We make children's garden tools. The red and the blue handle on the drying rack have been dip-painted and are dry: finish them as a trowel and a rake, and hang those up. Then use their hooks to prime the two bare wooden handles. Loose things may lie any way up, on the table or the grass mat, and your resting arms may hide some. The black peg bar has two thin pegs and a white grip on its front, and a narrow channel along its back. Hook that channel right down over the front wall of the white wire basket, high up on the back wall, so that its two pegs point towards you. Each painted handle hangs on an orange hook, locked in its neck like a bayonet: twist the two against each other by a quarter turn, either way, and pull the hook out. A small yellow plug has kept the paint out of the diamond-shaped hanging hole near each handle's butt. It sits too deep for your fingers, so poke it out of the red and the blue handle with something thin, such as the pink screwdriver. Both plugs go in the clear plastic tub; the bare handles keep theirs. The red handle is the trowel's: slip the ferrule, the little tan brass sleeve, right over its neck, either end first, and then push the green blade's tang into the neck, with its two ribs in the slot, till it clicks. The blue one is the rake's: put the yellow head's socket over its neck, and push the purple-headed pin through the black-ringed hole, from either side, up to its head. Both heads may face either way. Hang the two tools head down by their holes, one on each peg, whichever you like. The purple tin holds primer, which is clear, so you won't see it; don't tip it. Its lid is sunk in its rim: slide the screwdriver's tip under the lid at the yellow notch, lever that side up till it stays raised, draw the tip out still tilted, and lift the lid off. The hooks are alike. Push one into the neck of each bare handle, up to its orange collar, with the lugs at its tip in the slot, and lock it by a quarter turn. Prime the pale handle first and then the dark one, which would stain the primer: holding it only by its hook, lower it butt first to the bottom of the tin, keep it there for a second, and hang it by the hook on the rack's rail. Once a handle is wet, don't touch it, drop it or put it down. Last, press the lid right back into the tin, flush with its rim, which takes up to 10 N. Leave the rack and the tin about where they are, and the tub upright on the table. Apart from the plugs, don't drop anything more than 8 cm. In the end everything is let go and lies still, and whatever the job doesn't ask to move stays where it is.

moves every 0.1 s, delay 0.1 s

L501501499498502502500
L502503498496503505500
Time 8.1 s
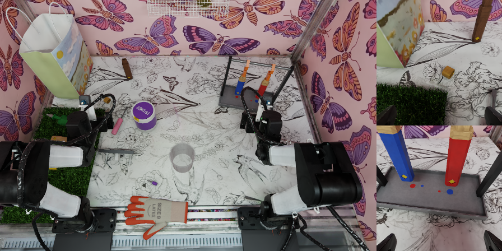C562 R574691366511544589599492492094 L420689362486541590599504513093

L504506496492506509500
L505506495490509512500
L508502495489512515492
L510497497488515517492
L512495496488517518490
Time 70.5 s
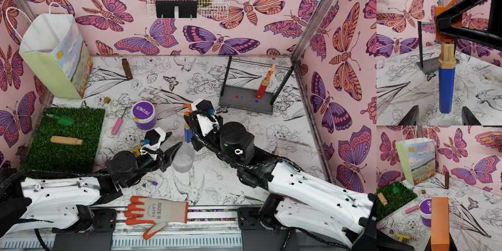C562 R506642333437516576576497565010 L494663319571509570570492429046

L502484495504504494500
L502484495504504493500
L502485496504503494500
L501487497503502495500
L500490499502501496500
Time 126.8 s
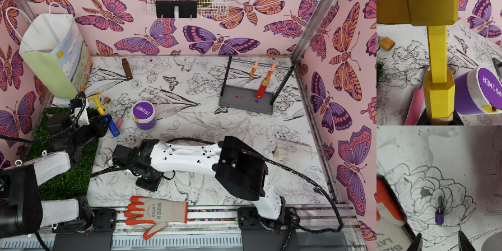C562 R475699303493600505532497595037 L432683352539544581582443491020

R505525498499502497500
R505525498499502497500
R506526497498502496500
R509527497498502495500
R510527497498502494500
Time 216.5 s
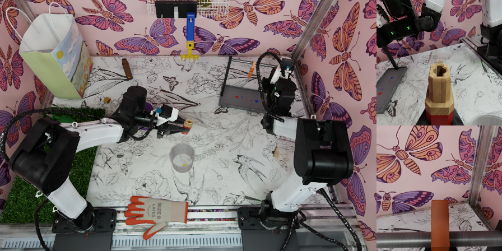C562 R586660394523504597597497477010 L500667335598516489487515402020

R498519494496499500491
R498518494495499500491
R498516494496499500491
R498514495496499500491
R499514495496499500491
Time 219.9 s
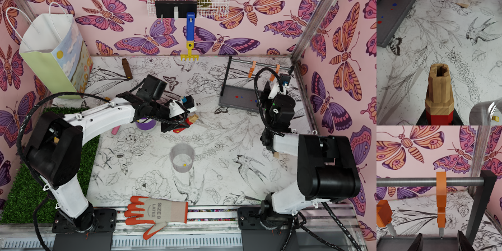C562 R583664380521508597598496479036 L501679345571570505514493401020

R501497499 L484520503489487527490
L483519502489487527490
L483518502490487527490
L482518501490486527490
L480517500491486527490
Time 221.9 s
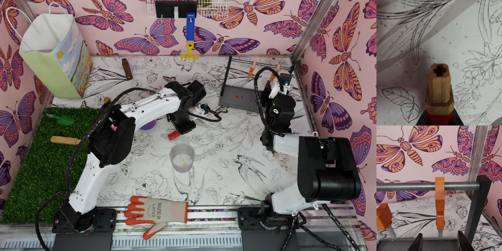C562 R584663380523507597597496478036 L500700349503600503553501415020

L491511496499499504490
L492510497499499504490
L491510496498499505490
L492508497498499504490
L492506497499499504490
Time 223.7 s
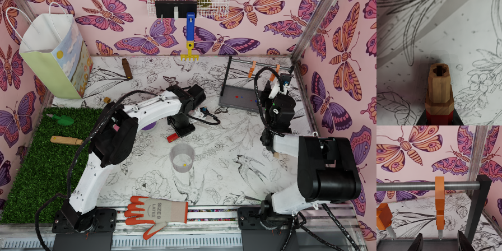C562 R584663380523508597597496478036 L499703349500600503554503416020

L497503497
L497503497
L497503497
L498502497
L498502497
L498502497
L498502497
L498502497
L498502497
L498502497
L498502497498500501518
L498502497498500501518
L499501499499500500514
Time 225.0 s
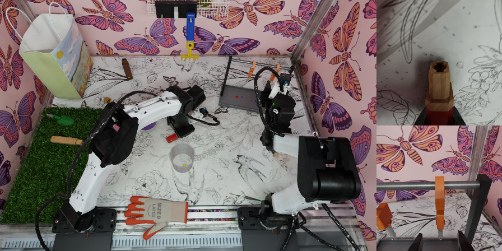C562 R584664380523508597597496478036 L498704348498600501554502416036

L500500500500500500500
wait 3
R498505498497501502500 L500495497
R495510497494502504500 L499490495498500501500
R491518494489504507500 L501479497498501499500
R490522491486506510500 L504469499498502497500
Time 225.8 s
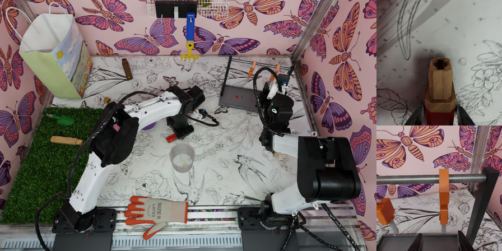C562 R581668380522514597598498478036 L496704346495600499554502416037

R484519488484508512500 L514460514503504489500
R480514488484509514500 L521453528507506481500
R475509489484509514500 L522452536509509475500
R474509488483510515500 L522449542511510471500
R474511486481511515500 L523444548513510467505
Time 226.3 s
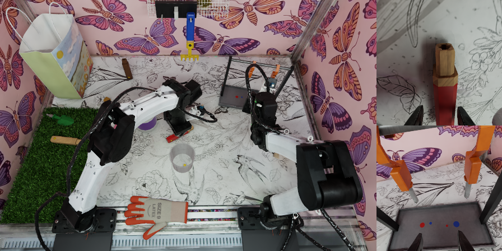C562 R569676376521539590596508474036 L495699350502600495551495414037

R486507488486510510500 L525445541514508471505
R486507487486511510500 L526440545516507469500
R483508486485511510505 L518439545515503469500
R474506486484511511505 L509437550514499468500
R483504490488509508500 L508441542513499473500
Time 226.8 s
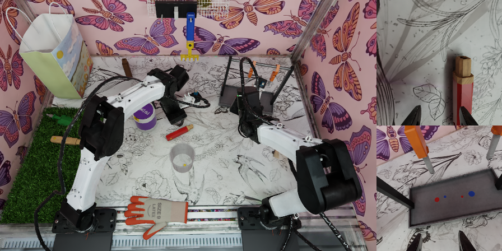C562 R559679373520557580593516466039 L494695360523597497547486413041

R495507491490508504500 L510445535513500478500
R492510488487510505500 L508445531513498479500
R479509487484510507500 L502444533512495478500
R480503491489508506500 L503446531512496480500
R478505487487510507500 L494448532510493482500
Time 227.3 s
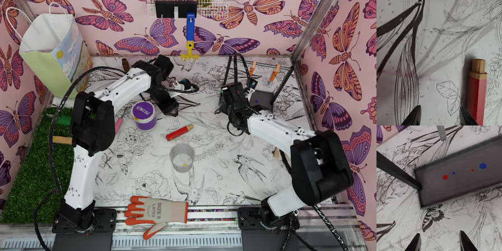C562 R547682370517571568588520456040 L487690369538593500553478418041

R478510483483511508500 L493450529509492482500
R481507487486509506500 L500452524509494484500
R476507484485509507500 L496451526509492484506
R475509480483511507500 L490449528509490483506
R479506484486509506500 L494450526510492485500
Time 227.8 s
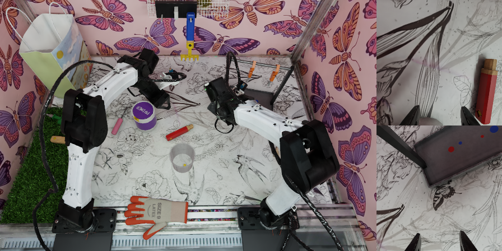C562 R537685366516583553581520444040 L480688374544590501561471426046

R479507483486509506505 L486451529511490486500
R481507481485510505505 L482452530511489487500
R477506483484510505500 L478453530511489487500
R475507482484510505500 L471457531512489490500
R477507480484510505500 L468459530513490493500
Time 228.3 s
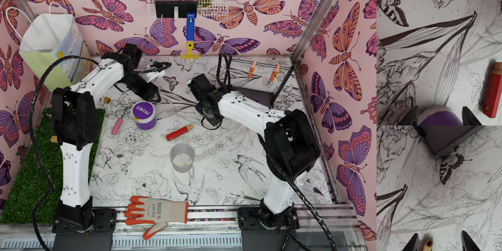C562 R526688363512592538573517434045 L468686381548587507571466438046

R478507479484510504500 L468461528514491495500
R485504483487508503500 L479461524514494496500
R484505482487508502500 L476464522515495499500
R483505482486508502500 L472468522515496502500
R478507482485509503500 L464471521515495505500
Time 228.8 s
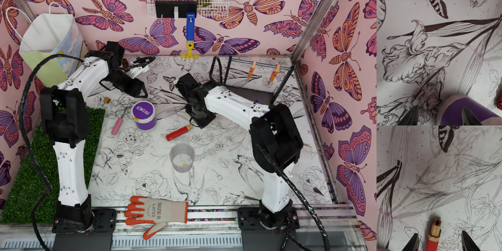C562 R516691359509597524565513425045 L457687384546588512577467446046

R485505484487507502500 L471469522516497503500
R487505483488506501500 L469471519516499505500
R487504484488506501500 L468473518516500507500
R482505485488506501500 L463475518516500510500
R488504487490505500500 L471472519516501507500
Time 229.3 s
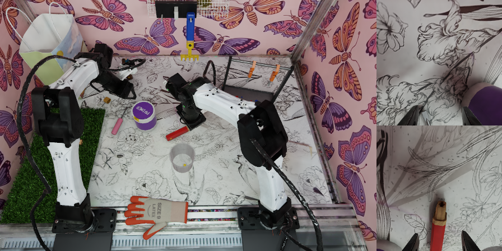C562 R507694356504599512559508420045 L443691384536592514583474451046

R493504488491504499500 L469474519515501508500
R496502489492504498500 L467476517515502510500
R494502491493503499500 L463480516514502511500
R495502491493502499500 L461482515513501512500
R497502490494502498500 L464480517513501511500
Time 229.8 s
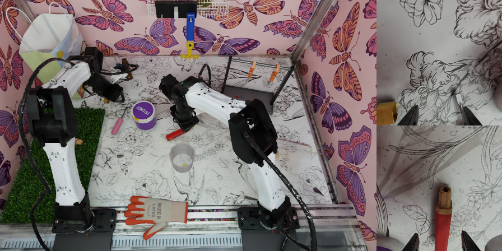C562 R502696355502600506556504417045 L431695384525596514586485452046

R499501492494502498500 L470479517513502509500
R501500493495501498500 L477478518513502507500
R503500494496501497500 L481478518513502506500
R505499494496500497500 L484477518512502505500
R505499494497500497500 L486476519512502504500
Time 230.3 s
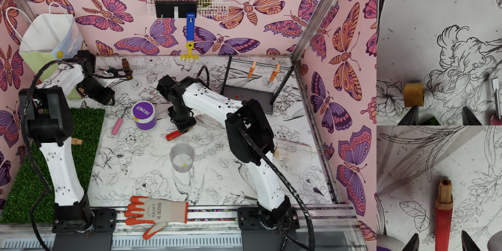C562 R500697354502600504555502416045 L422698382516598513587493452046

R505498495497500497500 L487475520513502503500
R505498495497500497500 L489476519512502503500
R504498496497500498500 L490477519512502502500
R503500497 L490478519512502502500
R502501497 L490478518512501502500
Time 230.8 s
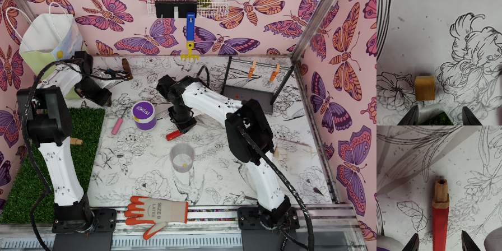C562 R501696353503600501555499416045 L419699382513598513587495452046

R501501499 L492478519512501502500
L495476520512502501500
L497474522513502501500
L497473522512502500500
L497473522512502500500
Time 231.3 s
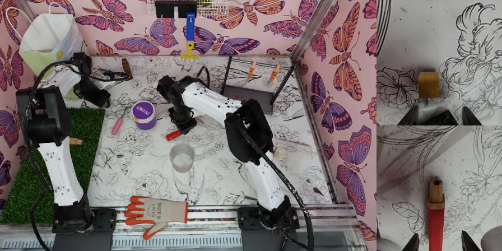C562 R501697353504600500555498416045 L418700381511599513588496452046

L498473521512502500500
L498474521512501500500
L499476518510501500500
L500481513508500500500
L501489507505500499500
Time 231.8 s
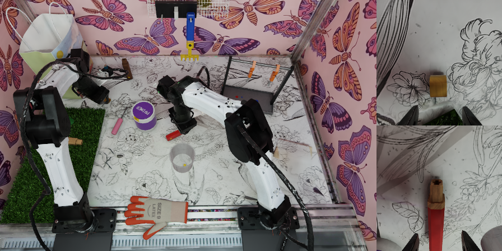C562 R501697353504600500555498416045 L417695386511597521587501451046

L502498501
L502504497
L501506496
L501506496
L501506496
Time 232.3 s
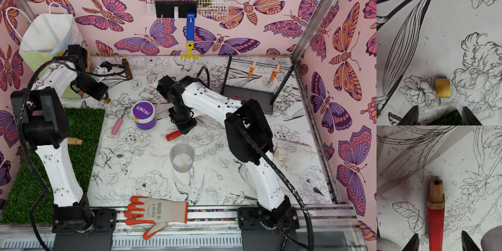C562 R501697353504600500555498416045 L417693387512596524587502450046

L501506496
L500505497
L500503498
L500502499
L500502499
R501503504501501500500 L500502499
R501507508502503500500 L500502499
R501514509502504500500 L500502499
R502518508501503499500 L500502499
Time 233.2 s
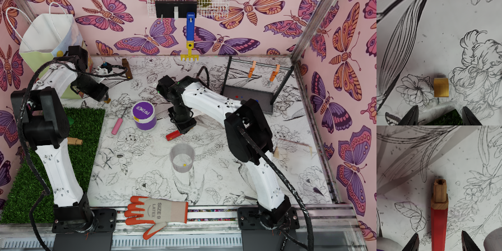C562 R500698354503600501554500416045 L417694386512597523587501450046

R504518507500503499500
R506517504500503498500
R506515501500502498500
R506515499
R507515497
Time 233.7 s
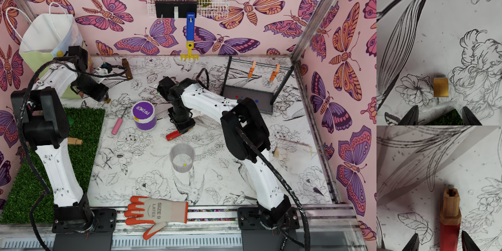C562 R500702356502600502553501415045 L417694386512597523587501450046

R508515496499501497500
R509515496498501496500
R508513496498501496500
R508511496499501497500
R507507497499501497500
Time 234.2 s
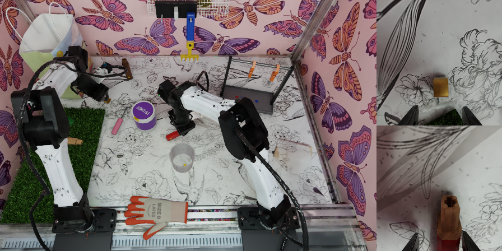C562 R500706355503600501553499415045 L417694386512597523587501450046

R507505497
R507504498
R507504498
R507504498
R506503498
R504502499
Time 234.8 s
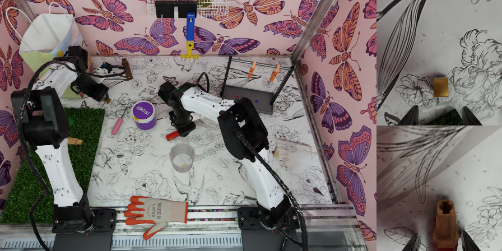C562 R501707355504600500552498415045 L417694386512597523587501450046

R503500500
R503500500
R503500500
R503500500
R502500500
R502500500
R502500500
R502500500
R502500500
R502500500
R502500500500500499460
R502500500500500499460
R500500500500500501475
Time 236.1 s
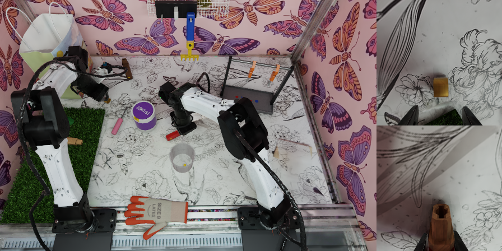C562 R502707355506600500552497414023 L417694386512597523587501451046

R498500500501500501482
R498500500500500501481
R498500500500500501481
R498500500
R498500500
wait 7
R501496498 L501499500499497501500
R503492495498500499490 L502498501498494501500
R502483496 L502496501498487502500
R501474497499500500490 L501493503498482503500
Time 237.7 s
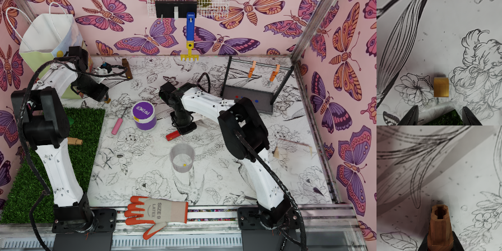C562 R503707354506600500552497414020 L417695385511597522589500455047

R499470500 L503488505500477505500
R495469504502500502490 L503485507501474505500
R494472504502500503490 L503483508503472506500
R496478502502500502490 L501481509504471506500
R497480501 L500481509506470506500
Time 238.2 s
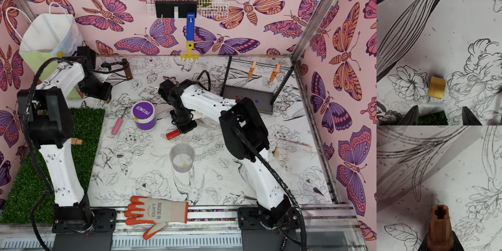C562 R503704354507600499552495415020 L421695386500598520598503482047

R496480502502500502490 L499480509507470507500
R496480502502500503490 L498481508508469507500
R496480503502500503490 L498481507508469507500
R496482503502500503490 L498481505509469507500
R496485502502500502490 L497482505510469507500
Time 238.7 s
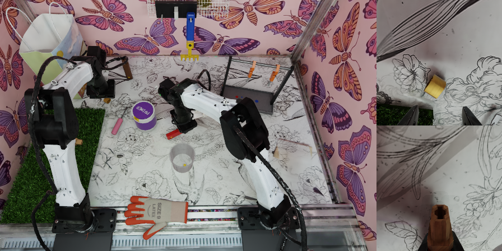C562 R502701354507600499552496414020 L424695387487597520598509517047

R498491500 L497483504511470507500
R499498499 L496484504511470507500
R500502499 L496485503512470507500
R500503499 L496484503512470507500
R499502500 L497486502513470506500
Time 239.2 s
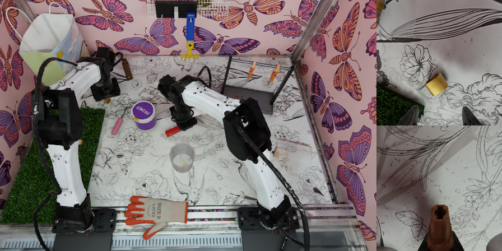C562 R502698355506600500552497414020 L426695388475595520586512549047

R499502500 L497488502513470506500
R499502500 L497492501514470506500
R499502500 L497494502514471506500
R499502500 L497497501513474505500
R500502500 L497498501512476505500
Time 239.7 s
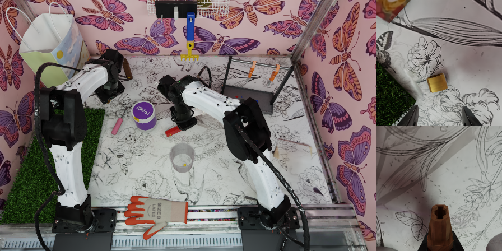C562 R502698355506600500551497414020 L428695389465591522565506576047

R500502501 L496499500509483505500
R500502500 L496499500507486505500
R499502500 L496500500505489505500
R499502500 L497500500505491505500
R500502500 L497500500504493505500
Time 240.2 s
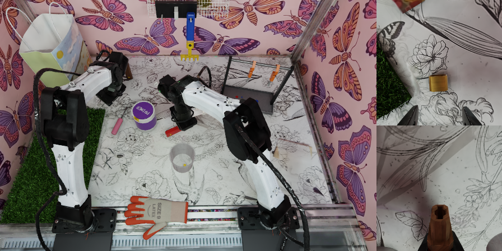C562 R502698355506600500551497414020 L428696389461589522550501586047

R500502501 L497498500503496504500
R500502500 L497497500502497504500
L496497500501498504500
L496497500501499504500
L496497500501500505500
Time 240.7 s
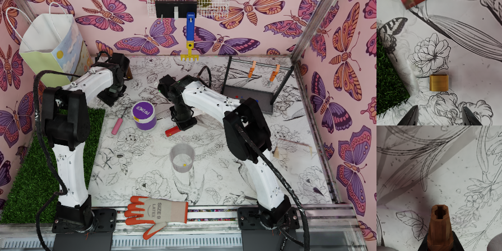C562 R502698355506600501551498414020 L428696389460589523547499588047

L497497500501500504500
L498498500
L499497501
L499498501
R501502499
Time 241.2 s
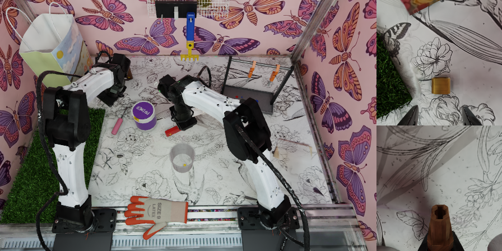C562 R502698355505600501551498414020 L427696389456587523547500588047

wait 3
L499502504
L497504507502501499500
L493510508
L492514507
L491516504
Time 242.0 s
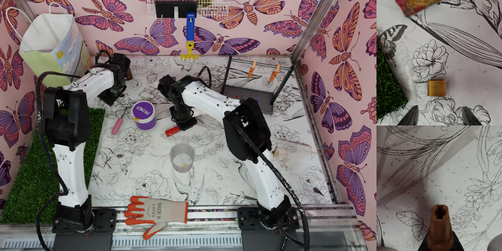C562 R502698355506600501551498414020 L427697391457586526547498588047

L491516504
L493514503
L495513503
L495513502498501498500
L495513502497501498500
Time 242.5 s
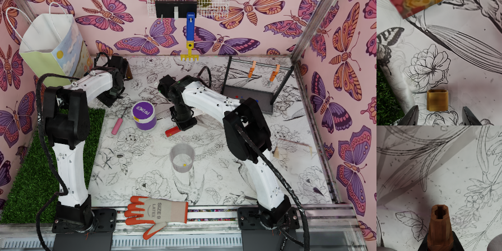C562 R502698355506600501551498414020 L424701392456586526547497588047

L494514501497501498500
L496511501498501498500
L499507502
L500505502
L500505501498502498500
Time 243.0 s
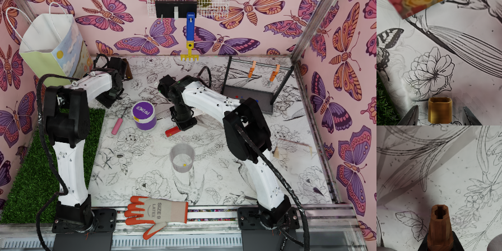C562 R502698355506600501551498414020 L423703392456586525546498589047

L500505500498502498500
L500505500498501498500
L500505500
L500503501
hold
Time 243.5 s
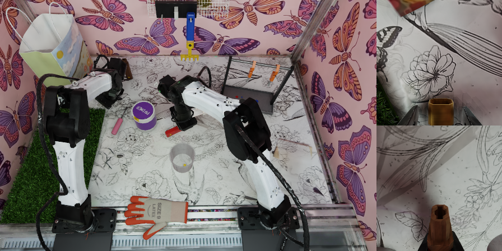C562 R502698355506600501551498414020 L423704392457587524547500588047

L501498502
L501497502
L500498501
hold
hold
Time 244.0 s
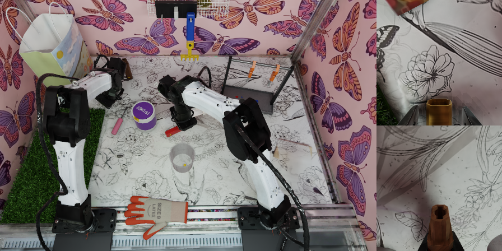C562 R502699355506600500551497414020 L423704392458587524547499588047

hold
L500499500500500500460
L500499500500500500460
L500499500500500500474
L500499500501500500477
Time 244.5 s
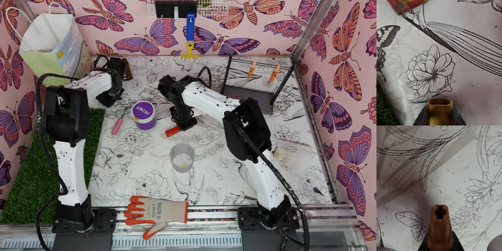C562 R502699355506600500551497414020 L423704392458588523547500588024

L500499500501500500477
L500499501501500500477
hold
hold
hold
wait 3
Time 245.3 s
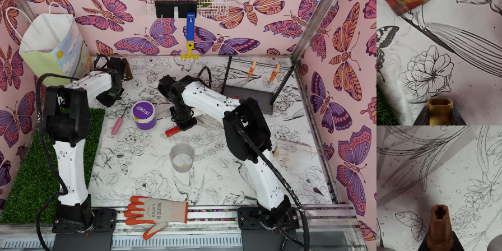C562 R502699355506600500551497414020 L423704392458587524547499588024

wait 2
R496499499500497502490 L500496496498500500490
R493498497499494503490 L499491493497500501490
R487495496499489505490 L502480493498501500490
R483492496500484508490 L504469493
R478489495500480510490 L511462485498502497490
R473485494501478512490 L518457479500502494490
